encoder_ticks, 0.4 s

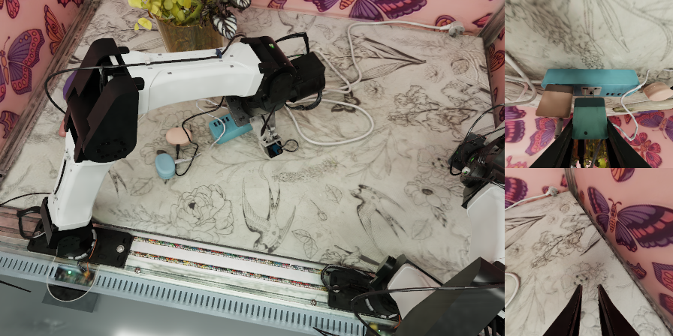R joints -28 61 32 -12 1 0, 281 -450 121, 67 -35 -65, -46 -89 0, 24. L joints -53 126 106 -71 -33 89, 331 24 89, 43 33 -84, -62 78 -1, 40. Camera -102 -69 700, 43 7 -90, 17 -98 0
1735,2745,2414,1914,2056,2045,24,1448,3481,3254,1241,1674,3057,40

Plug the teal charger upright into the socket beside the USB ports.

1735,2745,2414,1914,2056,2045,25,1452,3489,3249,1246,1678,3061,0
